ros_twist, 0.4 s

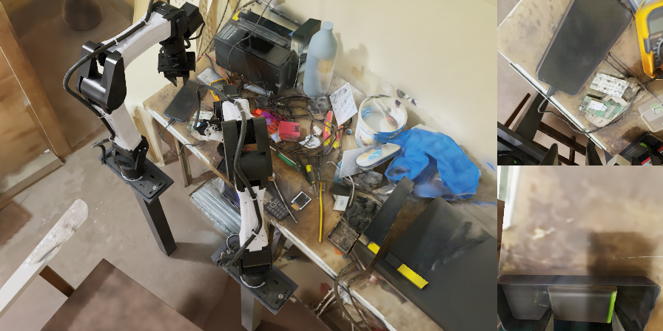R 230 44 18, 1 1 -100, 96 27 2, 42. L 249 272 152, 0 0 -100, 71 -70 0, 18. Camera -286 -451 1211, 38 32 -87, 66 -75 1

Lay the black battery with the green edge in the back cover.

right_twist: {linear: {x: -0.002, y: 0.000, z: 0.001}, angular: {x: 0.02, y: 0.00, z: 0.00}}
right_gripper: {position: 0.056}
left_twist: {linear: {x: 0.000, y: 0.000, z: 0.000}, angular: {x: 0.00, y: 0.00, z: 0.00}}
left_gripper: {position: 0.017}
